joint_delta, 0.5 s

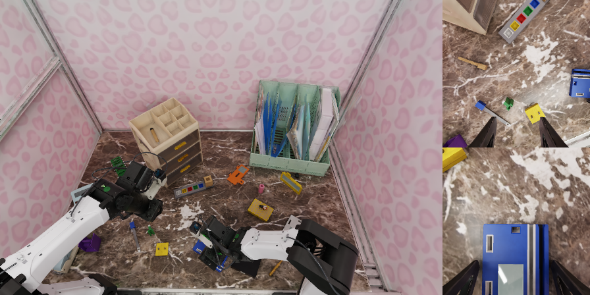R joints 61 94 40 -8 0 0, 172 -6 21, 23 41 -88, 87 -50 0, 88. L joints -27 72 61 -58 -1 0, 247 178 170, 31 -15 -94, -46 -89 -1, 49. Camera -103 -57 912, 63 2 -77, 1 -100 -1

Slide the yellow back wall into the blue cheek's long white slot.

R404384481402469438501 L386463418579421524451
